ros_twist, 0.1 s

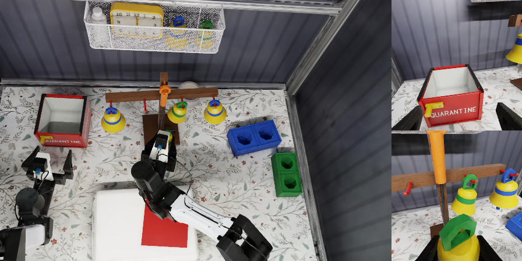R 431 -49 224, 95 -25 -16, -26 -97 -1, 46. L 415 289 159, 99 -13 0, -13 -99 -7, 92. Camera 2 -2 1205, 42 -13 -90, -6 -99 12

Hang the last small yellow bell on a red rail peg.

right_twist: {linear: {x: 0.046, y: 0.059, z: 0.004}, angular: {x: -0.04, y: 0.01, z: -0.01}}
right_gripper: {position: 0.000}
left_twist: {linear: {x: 0.000, y: 0.000, z: 0.000}, angular: {x: 0.00, y: 0.00, z: 0.00}}
left_gripper: {position: 0.092}
